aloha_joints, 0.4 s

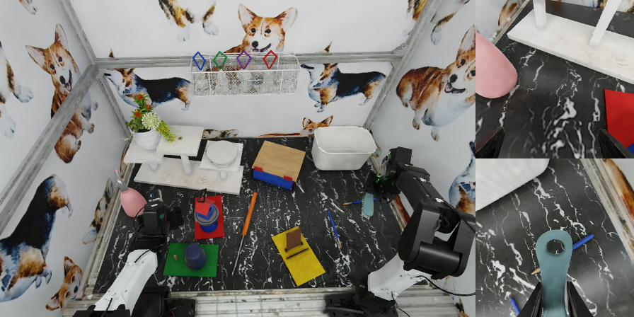R joints -22 93 67 -40 -5 7, 357 -433 111, 40 -8 -91, -44 -89 -12, 24. L joints 0 56 20 -1 -11 -9, 297 332 100, 78 18 -60, 23 -97 0, 91. Camera -129 67 884, 65 -1 -76, -3 -100 -1
[-0.007, 0.983, 0.350, -0.023, -0.187, -0.155, 1.00, -0.387, 1.626, 1.175, -0.703, -0.081, 0.125, 0.27]

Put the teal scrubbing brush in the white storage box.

[-0.098, 0.778, 0.398, -0.421, -0.253, -0.244, 1.00, -0.323, 1.725, 1.368, -0.713, -0.015, 0.361, 0.00]
